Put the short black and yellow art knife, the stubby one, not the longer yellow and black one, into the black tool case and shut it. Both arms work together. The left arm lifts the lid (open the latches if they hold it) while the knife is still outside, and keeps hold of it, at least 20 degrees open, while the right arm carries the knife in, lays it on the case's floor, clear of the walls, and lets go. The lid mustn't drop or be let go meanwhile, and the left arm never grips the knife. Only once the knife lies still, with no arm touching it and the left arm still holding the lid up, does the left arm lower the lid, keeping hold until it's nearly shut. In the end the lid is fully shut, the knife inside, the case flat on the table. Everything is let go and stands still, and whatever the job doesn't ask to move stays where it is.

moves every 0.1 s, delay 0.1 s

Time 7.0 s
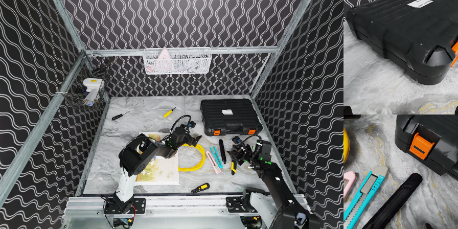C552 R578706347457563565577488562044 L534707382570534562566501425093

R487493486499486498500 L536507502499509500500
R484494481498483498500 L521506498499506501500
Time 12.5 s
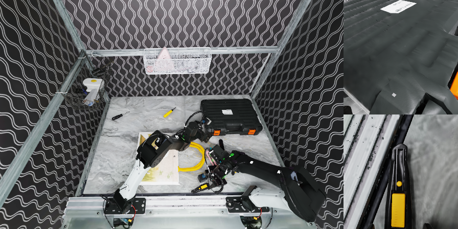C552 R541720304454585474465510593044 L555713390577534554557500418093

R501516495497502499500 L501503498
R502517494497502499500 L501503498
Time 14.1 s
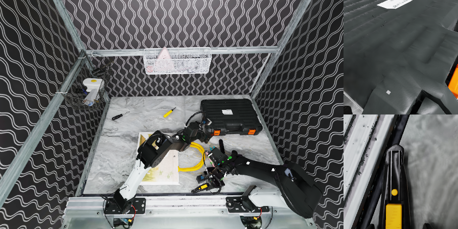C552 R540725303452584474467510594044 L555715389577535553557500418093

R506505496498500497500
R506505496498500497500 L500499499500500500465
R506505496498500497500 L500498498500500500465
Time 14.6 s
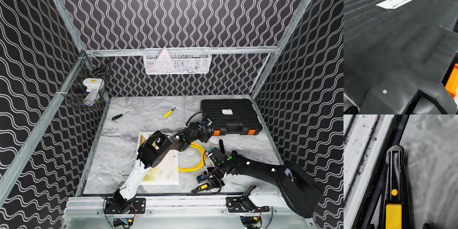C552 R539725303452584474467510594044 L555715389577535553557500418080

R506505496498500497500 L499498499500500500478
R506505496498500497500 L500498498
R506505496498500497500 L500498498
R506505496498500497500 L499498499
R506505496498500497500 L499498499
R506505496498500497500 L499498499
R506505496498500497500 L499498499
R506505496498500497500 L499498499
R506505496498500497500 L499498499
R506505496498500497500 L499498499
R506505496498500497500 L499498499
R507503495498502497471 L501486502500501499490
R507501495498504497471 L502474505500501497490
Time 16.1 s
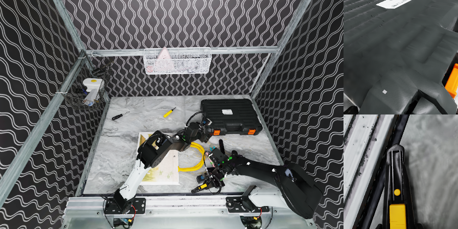C552 R540725303451584475469510594030 L555714389577536553557500418080

R506501497499501496486 L506444505494502494490
R506501497499501497486 L505440506490502492490
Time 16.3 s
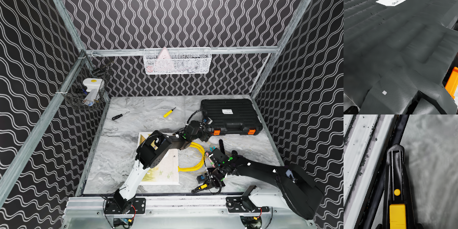C552 R540725303451584475469511595030 L555712389576540551557497418080

R506501497499501497490 L505438507488501492490
R506491498502502496490 L504434510484501492490
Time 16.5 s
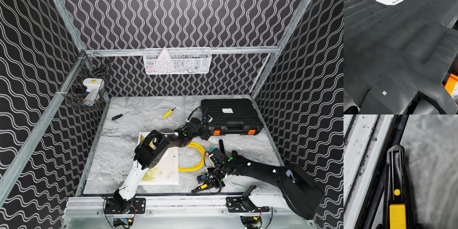C552 R540725303451584475470511595030 L555710389575544549557493418080

R506480499504503496490 L504431512482500491490
R509466506510504495490 L504432515481499491490
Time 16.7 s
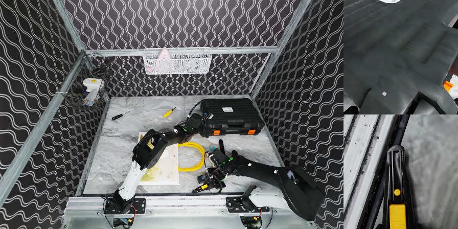C552 R541724302453585475471512595030 L555705390575549545557487419080

R509455516516506496490 L503434517480498490490
R514458528521508497490 L503439518481497490490
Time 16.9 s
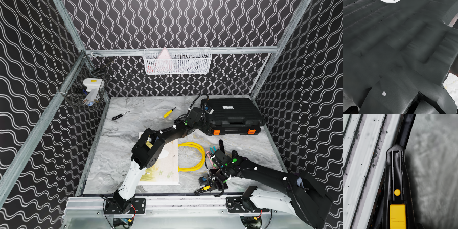C552 R544720301456587479473509596030 L555699391575553540558479421080

R522467534523509496490 L503446520483497491490
R520482527517507496490 L503458517488497491490
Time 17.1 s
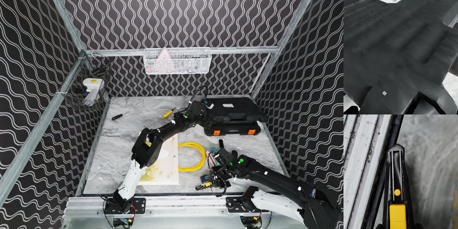C552 R546714304456589490476499597030 L555693393575557535558470424080

R522487530518506496490 L503467514491497492490
R522486536521505497490 L503474512494497492490
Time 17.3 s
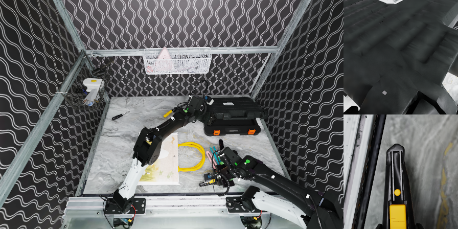C552 R550713307460592498481494598030 L555690395575558532558465427080

R517486533520504499490 L503477511495497493490
R520486534522503498490 L504479510496497493490
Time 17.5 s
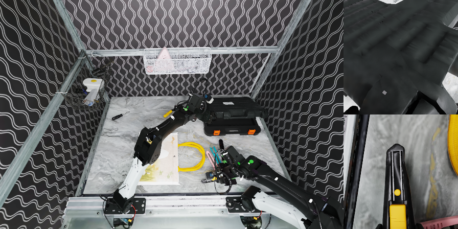C552 R554712311462592507486487598030 L555689395575559531558464427080

R523489535523503497490 L503481509497497493490
R520490531519503497490 L504482508498497492490
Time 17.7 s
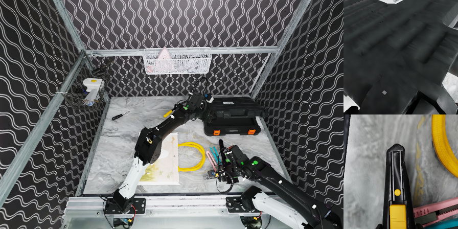C552 R558711315464592515488479597030 L555688396575560530559463428080

R521488535522503497490 L504483508499497492490
R522486539525502497490 L503483508499497492490
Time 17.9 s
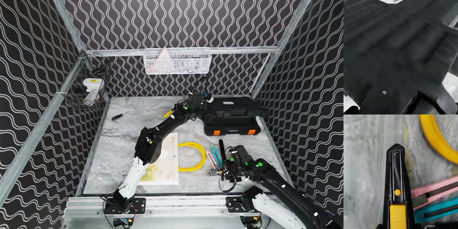C552 R562711318467591524491472596030 L555688396575560530559463428080

R518487536522502497490 L504483508499497492490
R520485539524502496490 L504484508499497493490
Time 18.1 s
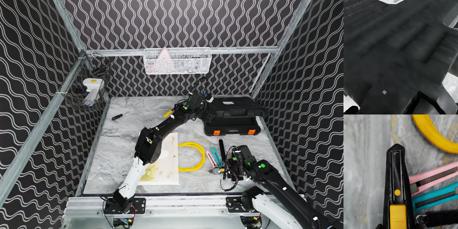C552 R567711321470590531494466594030 L555688396575559530559462429079

R521482543527502496490 L504486506499498494490
R519484539524502497490 L503491504500500495490
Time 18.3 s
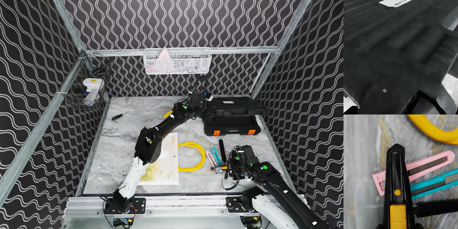C552 R570711324472588538495459591030 L555686397575558531560459431079

R521482541526502496490 L503495502501501497490
R523479545529502495490 L503497500502502498490
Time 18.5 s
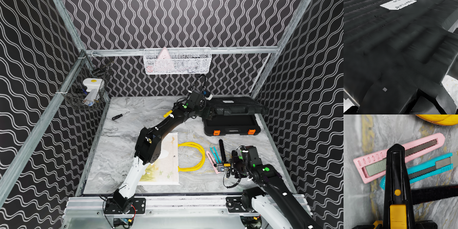C552 R574711328476586546497452588030 L555685398576557532560458432079

R519479540526502496490 L503497500502502498490
R521477543528502496490 L503497500502502498490
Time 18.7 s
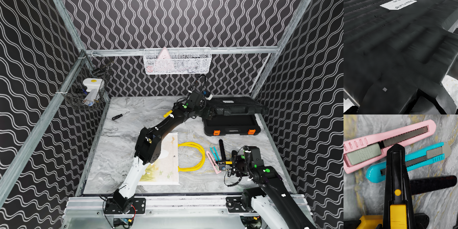C552 R578712331480582553499446584030 L555685398576557532560458432079

R523474547530502495490 L503497500
R520475542527502496490 L503498500
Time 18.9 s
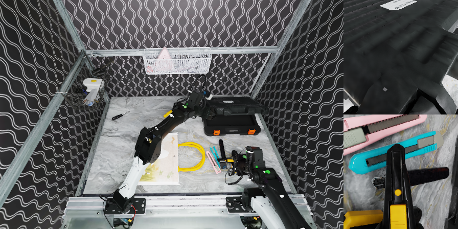C552 R581712335483579559499440580030 L555685398576557532560458432079

R521471544529501495490 L503498500
R523469548532501494490 L503499499
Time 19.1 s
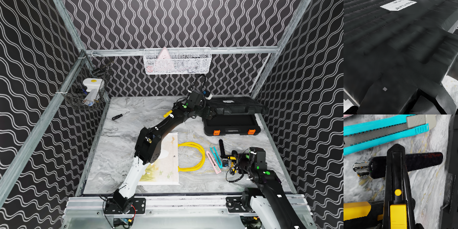C552 R586713338487574566501434575030 L555684398576556532560457432079

R521471542529501495490 L503499499
R522469543529501493490 L503499498
